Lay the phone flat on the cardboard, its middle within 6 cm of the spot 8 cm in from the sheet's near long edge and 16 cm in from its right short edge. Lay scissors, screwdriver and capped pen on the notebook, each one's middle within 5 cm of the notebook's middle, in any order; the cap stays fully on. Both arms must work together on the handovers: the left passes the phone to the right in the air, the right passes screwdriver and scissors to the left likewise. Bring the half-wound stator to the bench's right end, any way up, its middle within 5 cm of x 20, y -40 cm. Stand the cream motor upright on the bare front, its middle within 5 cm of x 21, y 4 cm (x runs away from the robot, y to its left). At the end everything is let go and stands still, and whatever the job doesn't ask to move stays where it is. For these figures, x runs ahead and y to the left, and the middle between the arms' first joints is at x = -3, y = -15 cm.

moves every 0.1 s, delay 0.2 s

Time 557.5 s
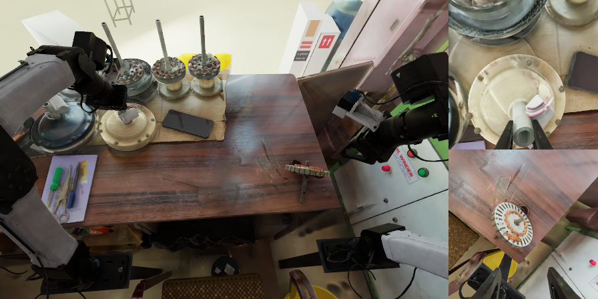C559 R580610318477595523572501569052 L425634366501594534600501495022

R499494496501500501500 L501503500
R501495500503498499500 L501503500
R501495500503498499500 L500503500
R501494500503499500500 L500503500
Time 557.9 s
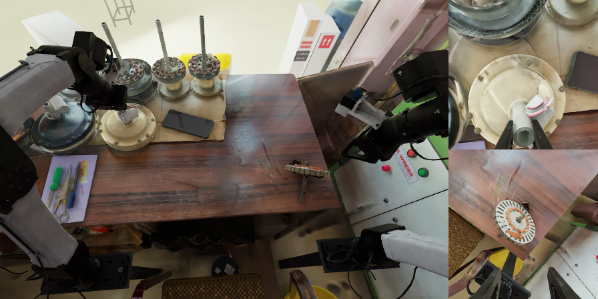C559 R581610317478595521574503567052 L425634366501594534600501495022

R500494500503499501500 L501503499
R499494500503499501500 L501503499
R499494500503498501500 L501503499
R499494500503498501500 L501503499
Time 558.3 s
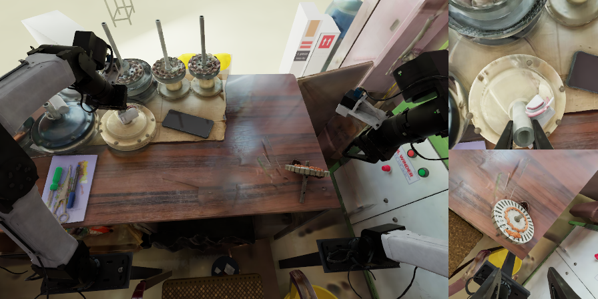C559 R581610317478595521574502567052 L424634366501594534600501495022

R499494500503499501500 L501503499
R499494500503498501500 L501503499
R499494500503498501500 L500503499
R499494500503499501500 L501503499
R499494500503498501500 L501503499
R499494500503498501500 L501503499
R499494500503499501500 L500503499
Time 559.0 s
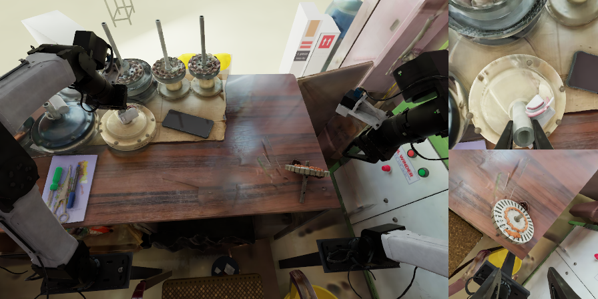C559 R581610317479595521574502567052 L424634366501594533600501495022

R499494500503498501500 L503466519515499499490
R499494500503498501500 L505428538531499498490
R499494500503499501500 L506413540536499498490
R498494500503498501500 L506398544541498497490
R499494500503498501500 L507391545543499497490
R499494500503499501500 L508384546545499497490
R499494500503499501500 L508380545546499496490
R499494500503498501500 L509376544547499496490
